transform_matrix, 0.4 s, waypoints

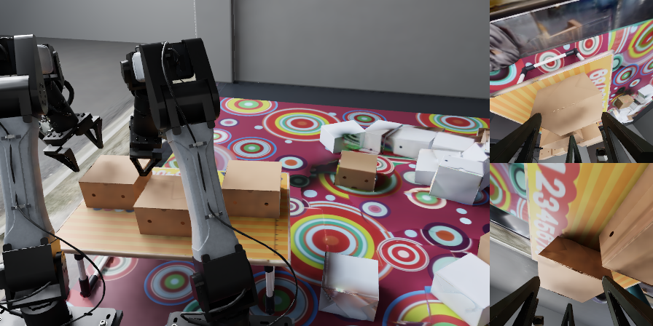R 398 92 98, 14 23 -96, -94 -27 -20, 88. L 408 229 98, 12 -30 -95, 92 -33 23, 87. Camera -430 -195 579, 86 5 -50, 6 -100 0
right matrix: 0.306 -0.941 0.141 0.398 -0.935 -0.270 0.231 0.092 -0.180 -0.203 -0.963 0.098; gripper: 0.088
left matrix: 0.382 0.916 0.123 0.408 0.894 -0.332 -0.300 0.229 -0.234 0.225 -0.946 0.098; gripper: 0.087

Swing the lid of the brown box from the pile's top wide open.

right matrix: 0.317 -0.928 0.195 0.398 -0.932 -0.266 0.247 0.091 -0.178 -0.260 -0.949 0.082
left matrix: 0.394 0.903 0.172 0.406 0.890 -0.327 -0.318 0.227 -0.231 0.279 -0.932 0.081; gripper: 0.088
